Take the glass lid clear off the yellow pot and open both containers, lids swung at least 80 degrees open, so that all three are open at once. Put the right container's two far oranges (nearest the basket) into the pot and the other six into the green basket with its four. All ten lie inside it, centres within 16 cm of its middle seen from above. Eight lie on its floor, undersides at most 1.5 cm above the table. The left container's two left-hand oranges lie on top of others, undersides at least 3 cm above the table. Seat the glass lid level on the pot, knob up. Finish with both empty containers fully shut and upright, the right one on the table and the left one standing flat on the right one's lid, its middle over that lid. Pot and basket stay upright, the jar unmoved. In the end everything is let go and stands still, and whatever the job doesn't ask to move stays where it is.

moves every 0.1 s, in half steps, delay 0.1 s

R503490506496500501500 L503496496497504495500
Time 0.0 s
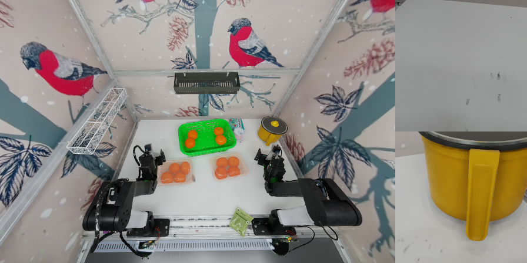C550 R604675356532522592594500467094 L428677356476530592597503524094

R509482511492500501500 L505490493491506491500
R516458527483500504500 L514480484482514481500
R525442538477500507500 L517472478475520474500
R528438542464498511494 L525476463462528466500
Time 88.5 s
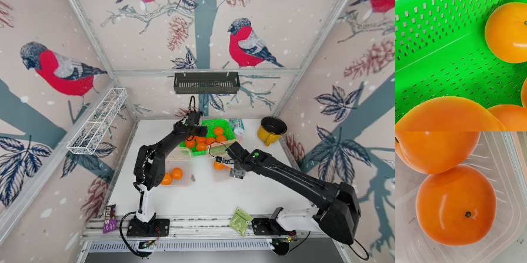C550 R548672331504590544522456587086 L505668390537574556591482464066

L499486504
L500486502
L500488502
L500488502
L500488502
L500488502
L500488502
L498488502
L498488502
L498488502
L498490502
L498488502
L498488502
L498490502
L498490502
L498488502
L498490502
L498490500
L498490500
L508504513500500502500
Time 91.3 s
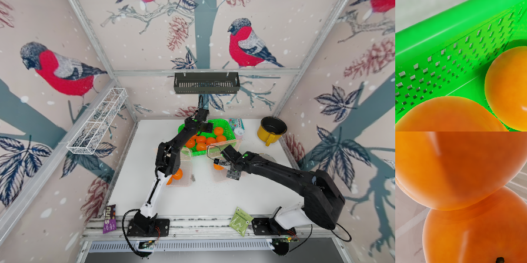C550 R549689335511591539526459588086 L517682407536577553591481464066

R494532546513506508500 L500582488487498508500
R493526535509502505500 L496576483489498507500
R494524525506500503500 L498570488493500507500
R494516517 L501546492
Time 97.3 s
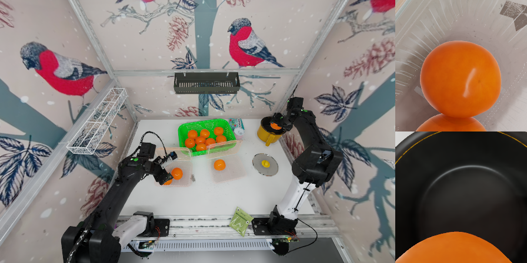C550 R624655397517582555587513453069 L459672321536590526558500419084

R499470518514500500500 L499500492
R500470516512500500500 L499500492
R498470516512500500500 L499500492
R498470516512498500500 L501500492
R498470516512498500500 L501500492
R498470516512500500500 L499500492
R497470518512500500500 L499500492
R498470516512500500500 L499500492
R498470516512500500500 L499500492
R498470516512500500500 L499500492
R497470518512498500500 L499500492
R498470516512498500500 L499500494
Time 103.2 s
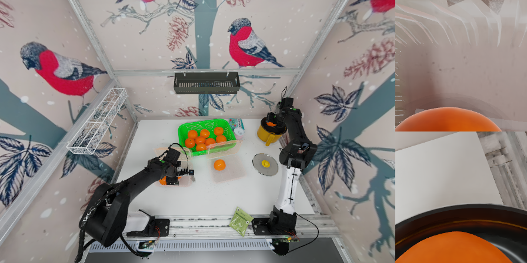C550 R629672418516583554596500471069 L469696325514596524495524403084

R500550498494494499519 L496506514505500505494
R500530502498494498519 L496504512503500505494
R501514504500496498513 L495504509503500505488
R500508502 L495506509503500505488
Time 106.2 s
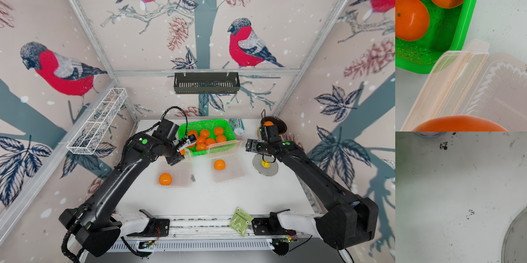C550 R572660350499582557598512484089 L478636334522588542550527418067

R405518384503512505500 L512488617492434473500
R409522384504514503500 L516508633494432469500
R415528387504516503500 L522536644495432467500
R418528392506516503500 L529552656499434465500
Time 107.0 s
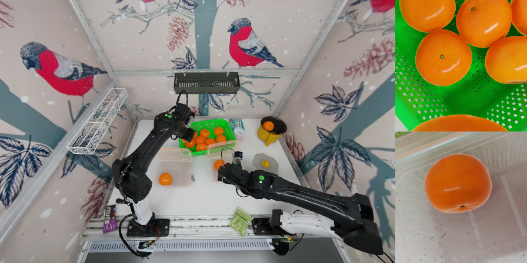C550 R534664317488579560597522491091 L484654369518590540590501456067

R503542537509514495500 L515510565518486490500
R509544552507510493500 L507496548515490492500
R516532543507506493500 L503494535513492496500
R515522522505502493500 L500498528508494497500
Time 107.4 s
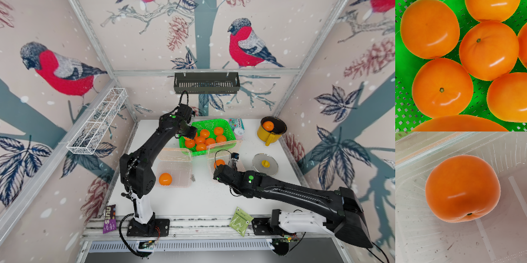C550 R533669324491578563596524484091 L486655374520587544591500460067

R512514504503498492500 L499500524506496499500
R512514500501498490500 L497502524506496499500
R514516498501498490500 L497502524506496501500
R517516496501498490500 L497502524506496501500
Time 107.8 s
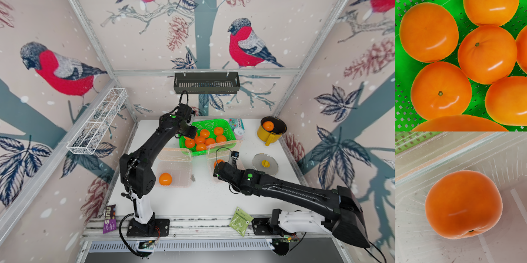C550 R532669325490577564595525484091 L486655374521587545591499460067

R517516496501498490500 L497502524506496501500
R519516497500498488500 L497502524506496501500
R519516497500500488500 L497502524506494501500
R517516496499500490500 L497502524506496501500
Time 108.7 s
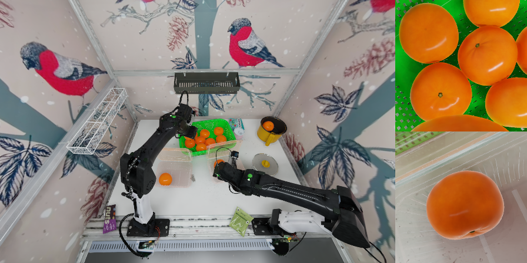C550 R532669325490577564596525485091 L487656375521587545592499460067

R514512498501500490500 L497498520506496501500
R512506500501500492500 L497496518506496501500
R510504499501500494500 L498492514506496501500
R510504499501500494500 L498490512506498501500
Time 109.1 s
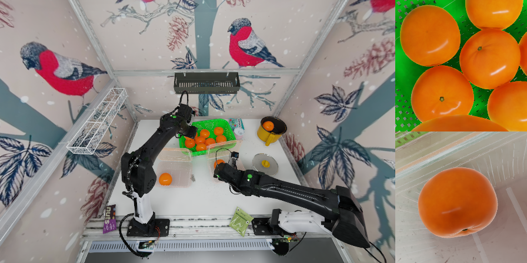C550 R533670324491577563596523485091 L487657376520587545592499460067

R510504499 L499490510
R510504499 L499492508
R508504499 L499492508
R508502499 L499492508
R508502501 L497492508
R508502501 L497492508
R508502501 L499492508
R502518514505494493500 L505510525
R498536528507488491500 L512528542
R489558549514474486500 L522554570
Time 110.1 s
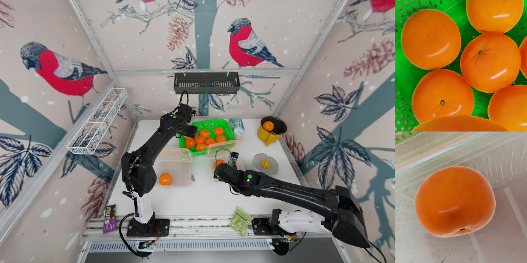C550 R534673325492577563597520488091 L487658378521587546592499460067

R481568566520462487500 L528572587
R468562572519462491500 L527576583
R453550572516464498500 L521570570506498499500
R446528567515474506500 L510556544508498499500
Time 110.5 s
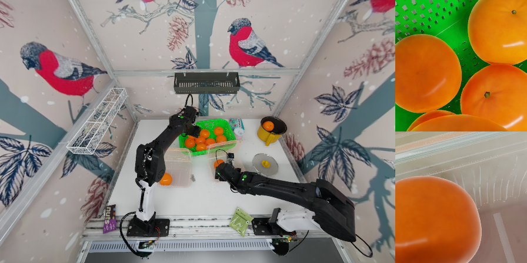C550 R536686332494576565600509499091 L491672388520588544592499460067

R451518558513482510500 L506544531510498497500
R459510545509488511500 L503534521510498497500
R467508536507490511500 L500538512506498499500
R472500524505494511500 L499522510
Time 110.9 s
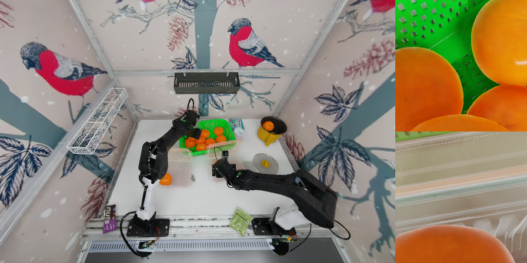C550 R532693340489573567599508507091 L493681392520587546592499461067

R475492517505494511500 L499514508
R478488511503496508494 L497510504502498500521
R481488509503496508494 L496512501500498502521
R483490508501496508488 L494512499498498502513
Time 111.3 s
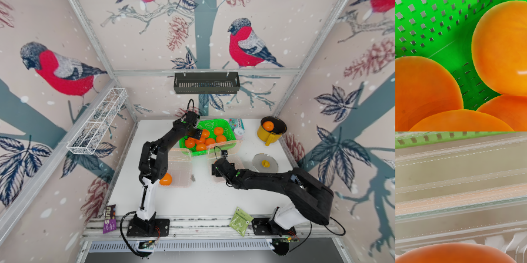C550 R531693341488572568599509508086 L493681393521585548592499461087

R483490508501496508488 L494512497
R485490508501498508488 L494512497
R484490510503498508488 L494512497
R485490508503498506488 L494512497
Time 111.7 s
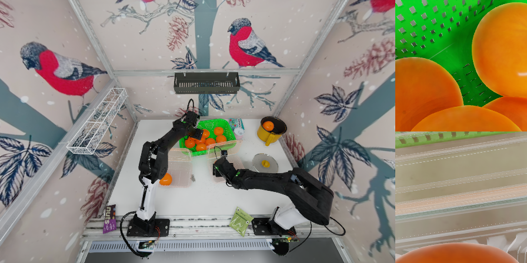C550 R531693341487573568599509509074 L493681393521585548592499461087

R485490508503498506488 L494512497
R485490508501498506488 L494512497
R485490508501498506494 L494512497
R485490508503498506494 L494512497
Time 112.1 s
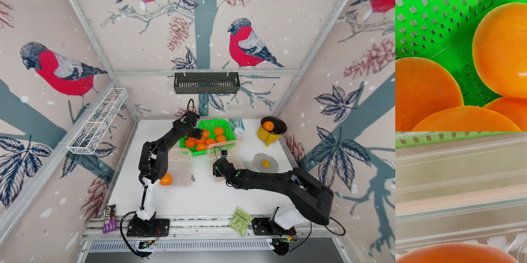C550 R531693341487573568599509509071 L493681393521585548592499461087

R485490508503498506494 L496512497
R485490508501498506504 L496512497
R485490508501498506500 L492492485
R485490508501498506500 L488468474
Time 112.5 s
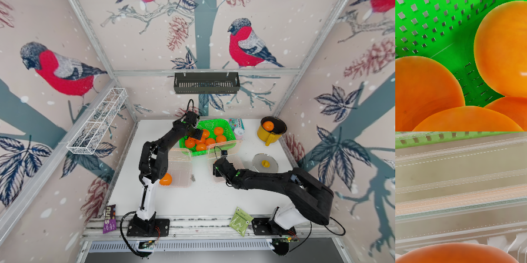C550 R531693341487573568599509509071 L493681393521585548592499461087

R485490508501498506500 L480434453
R485490508503498506500 L476394438502498502500
R489476492503498506500 L476356412505488509500
R495462477503498506500 L481344390506478515500
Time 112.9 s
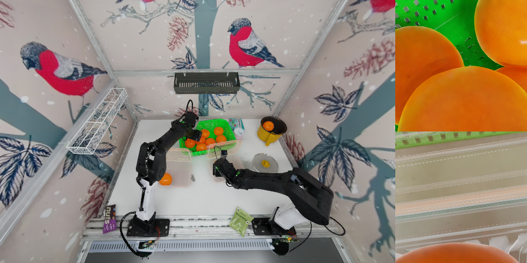C550 R530693341487573568599510509071 L489674387518587546593500463087

R506438456501500506500 L483362362503468523500
R515420439501500506500 L488388343498464530500
R536422448500504502500 L479412331493456533500
R560436464496510497500 L467422332495450538500
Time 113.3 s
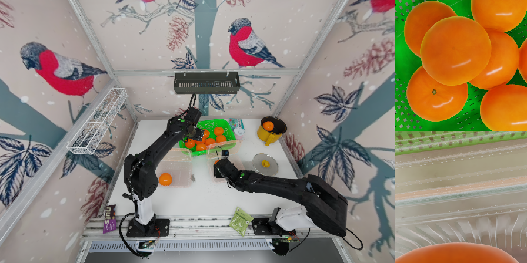C550 R530681335481571568598515512071 L492654366504587550596510475087

R594442495489516492500 L460438343497446534500
R615434516485518490500 L454446354502446531500
R630420538485520492500 L441482360503442523500
R628416540485512492500 L436508366505440519500
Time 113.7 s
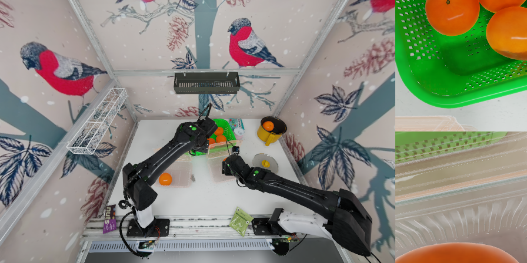C550 R547671338491574567599512499071 L492650344481587545597523495087

R624424538481508491500 L424546366506434515500
R622432537479504491500 L422570368506430513500
R618434539479502493500 L421574384505428521500
R614438540477500493500 L425566399502428529500
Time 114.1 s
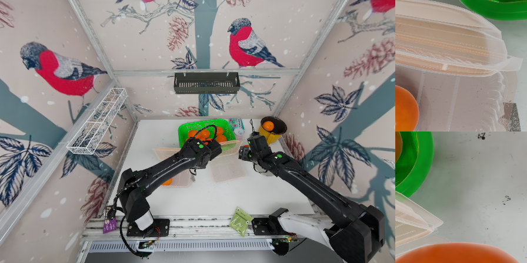C550 R570657349502578563599509486071 L482663324462586534592532524087

R611442542477498493500 L429552429499438536500
R609442544477498495500 L425552445492448545500
R609442544478498497500 L424546463491466537500
R609440546480498497500 L425538475492480525500
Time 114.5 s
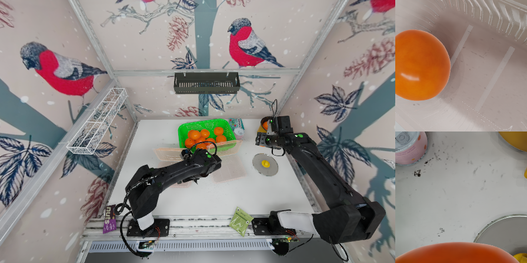C550 R589647359509582556598504478071 L476673317444580522579543544087

R611446546480498497500 L442514484496490514500
R608450548480498497500 L467496491499496508500
R597466544482498499500 L483482494
R582482538486496500500 L483478492501502506500
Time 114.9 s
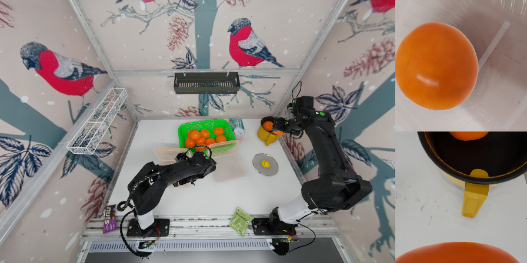C550 R614635373516585550596499472071 L469679315438577515572549549087

R553514528486494502500 L483478492499502506500
R533532527489494505500 L481476489499502508500
R512548526491494505500 L481476489499502508500
R504554531497494506500 L479476489499502508500
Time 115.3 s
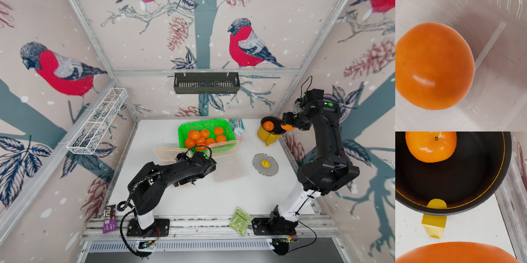C550 R624639378516588545596497471071 L470679316438577516573548549087

R497534524501496504500 L479476489499502508500
R497520518 L479476489499502508500
R498506514 L479476489499502508500
R496504512 L479476489499502508500
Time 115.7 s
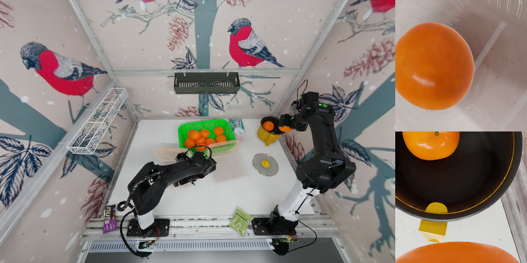C550 R624642380515588544596497472071 L470679316439577516573548549087

R495504507 L479478489499502508500
R495506505 L483482490497502508500
R495506505 L487488492497502508500
R495506505 L491494495497502506500
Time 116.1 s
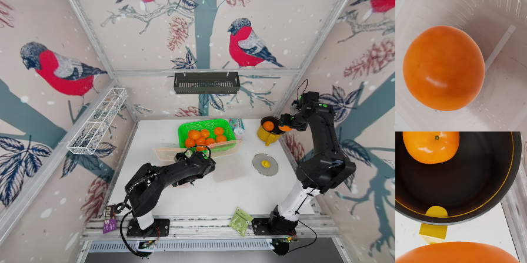C550 R624642380516588545596497472071 L468677315438576516572549549087

R495506505 L492494497
R495506505 L494496497
R495506505 L494496497
R497506504 L494496497
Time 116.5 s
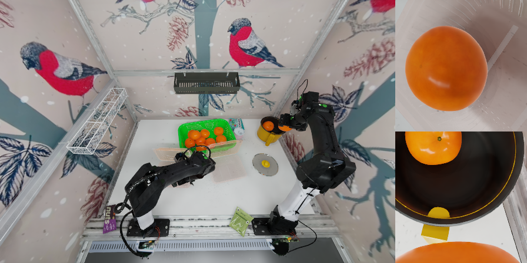C550 R623642380514588545596498473071 L468677315437576516572549549087

R500504502 L495496495
R500504502 L494496497
L494496497
L494496497
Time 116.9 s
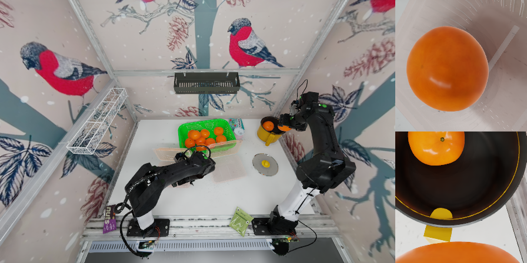C550 R623643381514588545596499473071 L468677315437576516572549549087

L496496497
L496496497
L496496497
L496496497
L496496497
L496498497
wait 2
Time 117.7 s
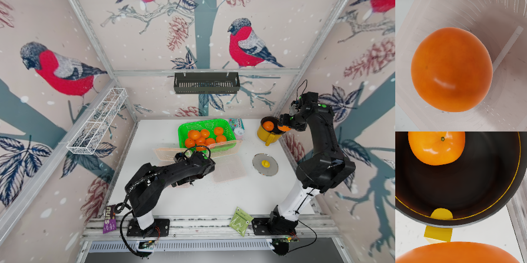C550 R623643381514588545596499473071 L467676314436575516571550549087

hold
R504516515498500498500 L482514499500506498500
R508534531497500495500 L465526501501510496500
R516560557491502489500 L444548508499520490500
R522574576490504484500 L438562522503530482500
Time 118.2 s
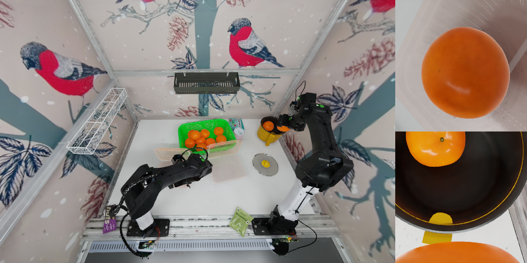C550 R624649384513590542596498473071 L460679312436575516572552545087

R526574586491506479500 L445570531505528480500
R522570588491506477500 L464570539506526483500
R518562571495506477500 L487562549508520485500
R517562551497506481500 L495554548508514489500
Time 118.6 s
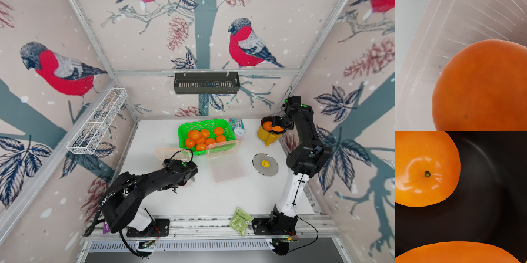C550 R628665399521591537596489472071 L448689312441579520579549538087

R513554522496506487500 L502542543509510491500
R510546514501506490500 L503534539509508493500
R505542507501504492500 L506526531507506495500
R502536502501504492500 L514522526507502491500
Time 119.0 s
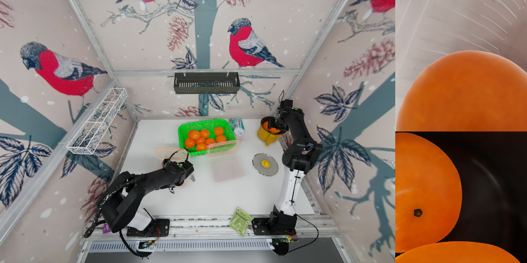C550 R630676402524591534595486471071 L445693315441578523579550534087

R500500500500500500500 L500500500500500500500
R500500500500500500500 L500500500
R499496492
R497498495 L503502505
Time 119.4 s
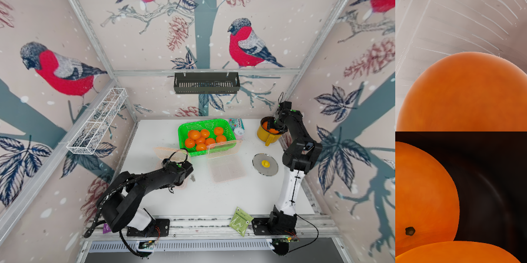C550 R630676403525590536594486470071 L445692315441577522579551534087

R494498497 L505502505
R496498497 L505502505
R496498497 L503502505
R496498497 L502500502500500500500
R494498497 L500500500
R496498497
R496498497 L503502505
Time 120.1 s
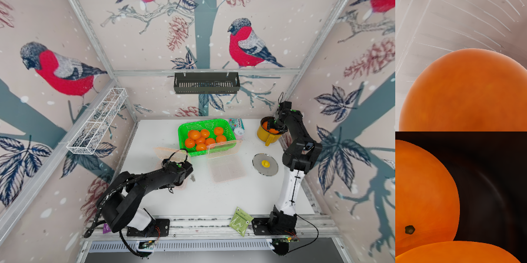C550 R630676403525590536594486470071 L445692314440577522579552533087

R498498498 L503502505
R498498498 L503502505
R498496498 L503502505
R496498497 L503502505
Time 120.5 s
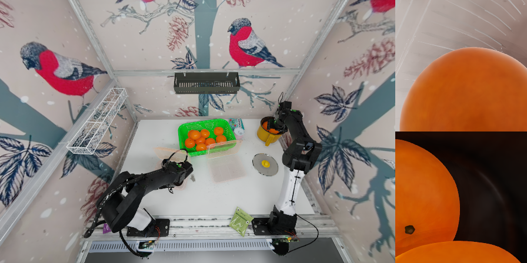C550 R630676403525590535594486470071 L444692314440577521579552533087

R496498497 L503502505
R496498497 L503502505
R498498498 L503502505
R498498498 L503502505
R498498498 L503502505
R498498498 L503502505
R499498496 L501502504
L502500502
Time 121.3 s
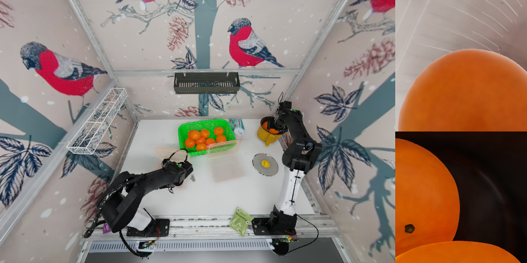C550 R630676402525590535594486470071 L445692315440577522579551534087

hold
R500498498
R500500500
hold
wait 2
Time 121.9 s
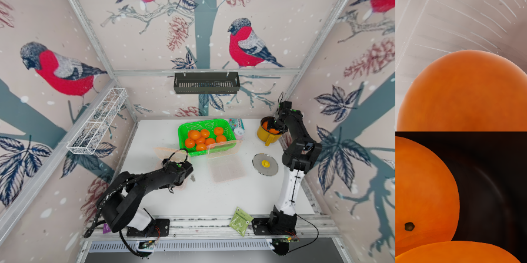C550 R630676402525590535595486471071 L445692315440577522579551534087

hold
hold
hold
R500498502500500500514 L498502512505506497500
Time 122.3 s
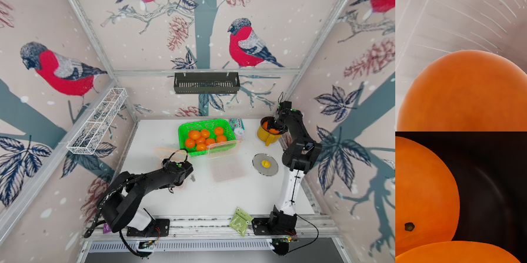C550 R630676402525590535595486471071 L445692315440577522579551534087

R500496502500500500511 L495502522511514495500
R500496500500500500507 L488506527511516495500
R501502496 L490512529511514493500
R501506496 L492520527507510495500
